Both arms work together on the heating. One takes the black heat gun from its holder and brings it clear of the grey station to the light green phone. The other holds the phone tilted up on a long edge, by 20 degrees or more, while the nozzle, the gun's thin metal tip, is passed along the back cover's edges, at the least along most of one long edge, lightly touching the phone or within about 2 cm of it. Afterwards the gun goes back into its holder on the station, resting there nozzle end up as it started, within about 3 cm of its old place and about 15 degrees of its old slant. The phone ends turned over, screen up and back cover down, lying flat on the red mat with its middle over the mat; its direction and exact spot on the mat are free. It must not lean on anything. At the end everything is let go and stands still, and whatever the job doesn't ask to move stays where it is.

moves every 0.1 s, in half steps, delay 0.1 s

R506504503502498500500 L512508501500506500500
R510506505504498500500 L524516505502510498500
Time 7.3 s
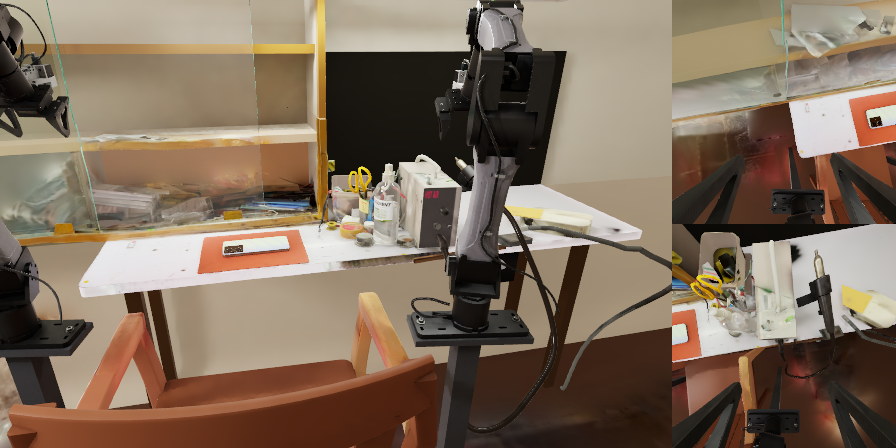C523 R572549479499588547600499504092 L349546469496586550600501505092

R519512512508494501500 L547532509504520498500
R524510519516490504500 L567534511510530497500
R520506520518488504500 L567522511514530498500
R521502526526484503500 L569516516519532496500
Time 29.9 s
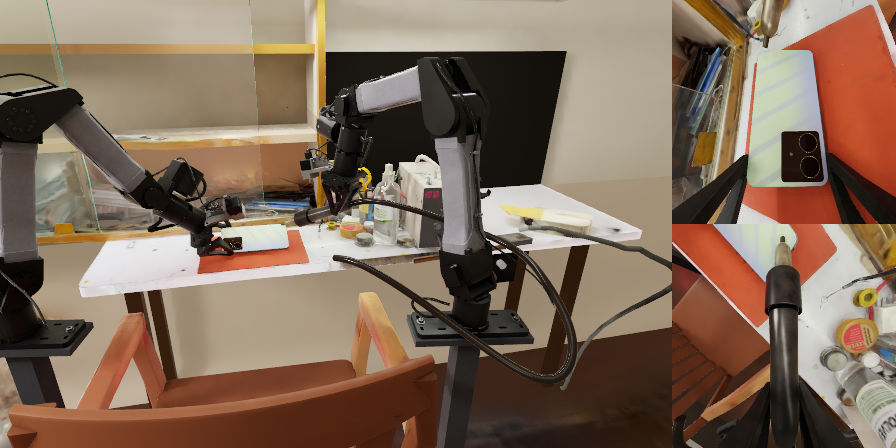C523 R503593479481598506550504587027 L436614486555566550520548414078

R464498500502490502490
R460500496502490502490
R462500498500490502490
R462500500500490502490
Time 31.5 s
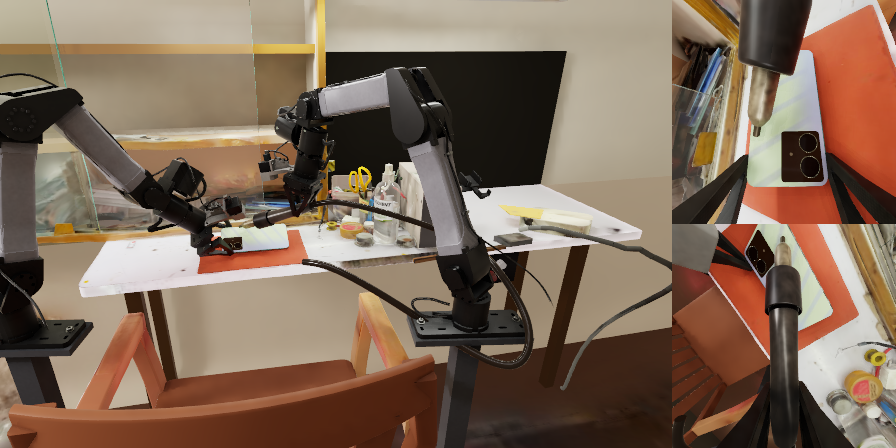C523 R480594479477597506534502594027 L436614486555566550520548415078

R478502498
R476502497500494502490
R478502498
R480502496
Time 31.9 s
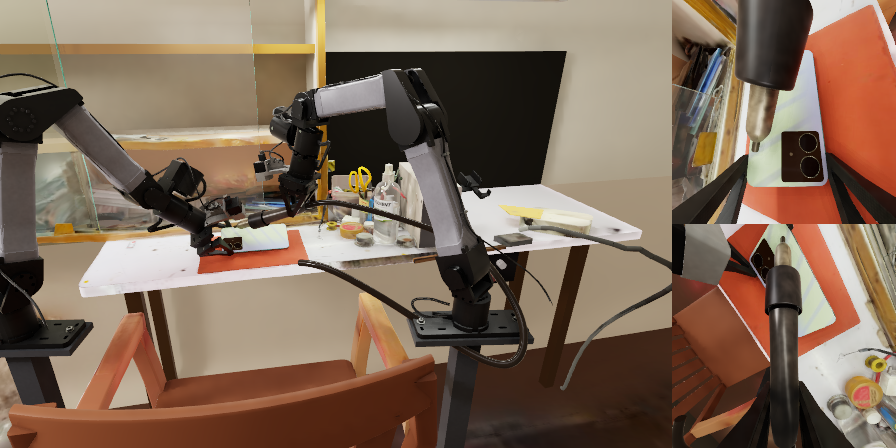C523 R477594479477597506532501595027 L436614486556566550520548415078

R482502496
R488502497
R494502497
R496502498
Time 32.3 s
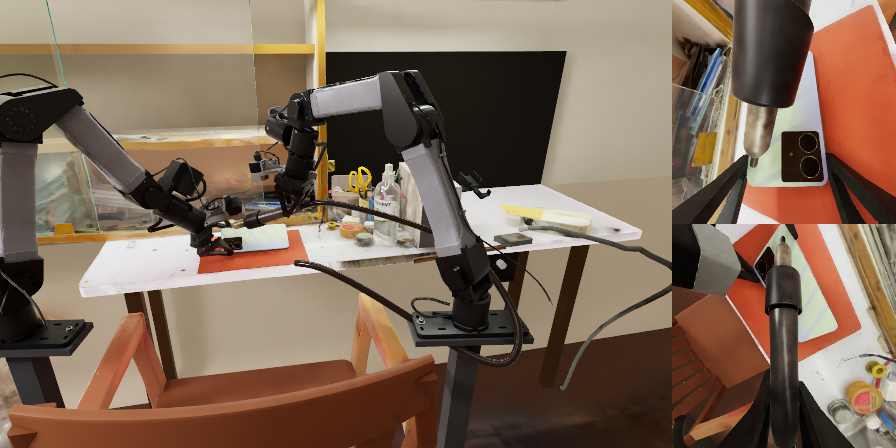C523 R475594478476597506531501595027 L436614486556566550520548415078

R496502498
R496502498
hold
hold
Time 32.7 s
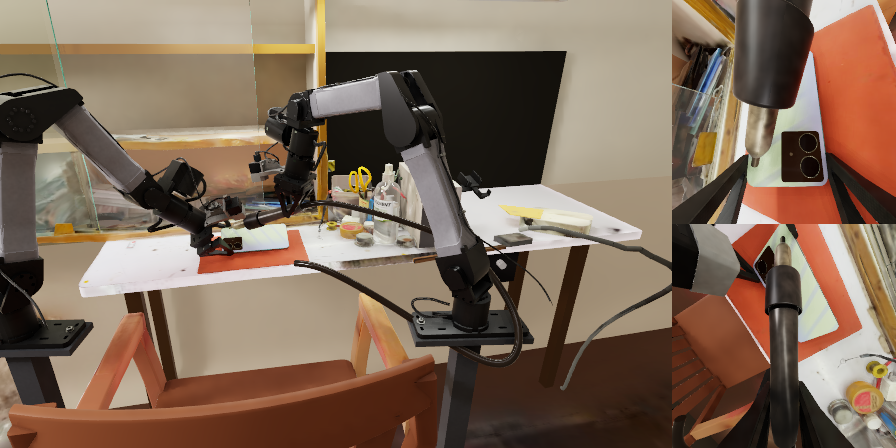C523 R475594478477597506531502595027 L436614486556566550520548415078

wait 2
R512494497502500502490
R526490497504502504490
R553478494505508511490
R575460494510512515490
R572436504516514524490
R567418517521518528490 L500498498496498498490
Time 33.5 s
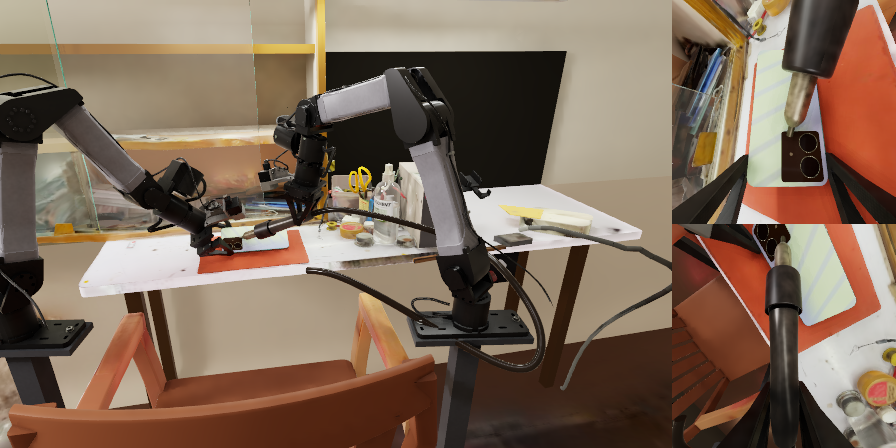C523 R485595474478598505535503594027 L436614486556566550520548415078

R564422521523518531490 L500494498494496495490
R569432516519518528490 L500490498493496493490
R547452511516512522490 L500490498493496493490
R545446515516514524490 L502480496487492487490
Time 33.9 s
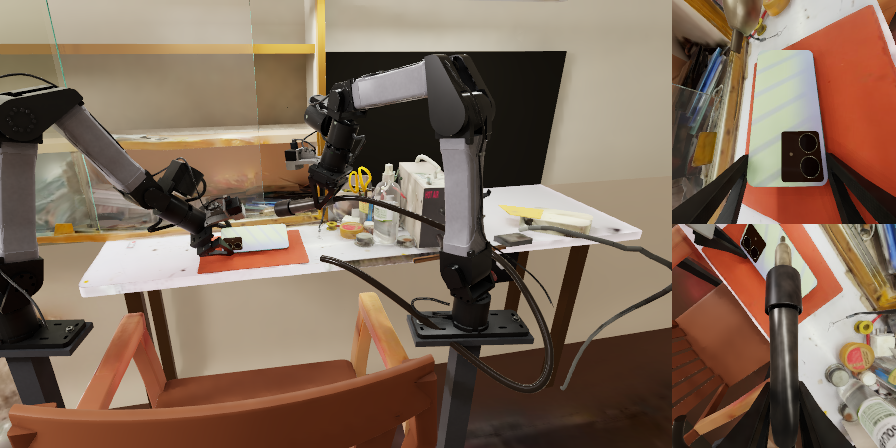C523 R497586476471595514543500590027 L436614486555566550520548414078

R546442517517514526490 L505472494482490480490
R563434517519518528490 L505462494479488474490
R548440517519514524490 L506460499483492476490
R544440519521514524490 L508448499483490470490
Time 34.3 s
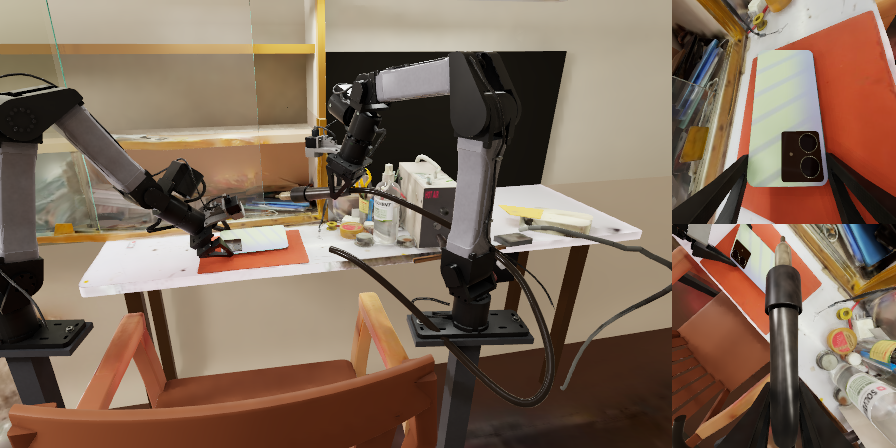C523 R506579477465591522552499586027 L436615485556568547526539412078

R548444519519514524490 L514436500484490466490
R562444521519516526490 L518426500482488460490
R550450520520512520490 L520428502488492464490
R549450515522510520490 L520430500488490464490
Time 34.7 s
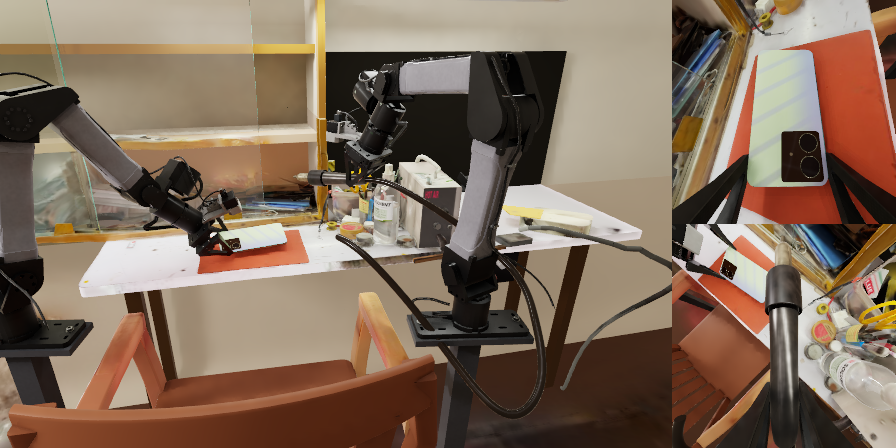C523 R515573480461587530561500579027 L436613484559567544535529411078

R555454514522508520490 L520432498486490462490
R570454518524510521490 L520428498484488460490
R552458518524506517490 L520432500490492465490
R549460515525504515490 L522428502490492463490
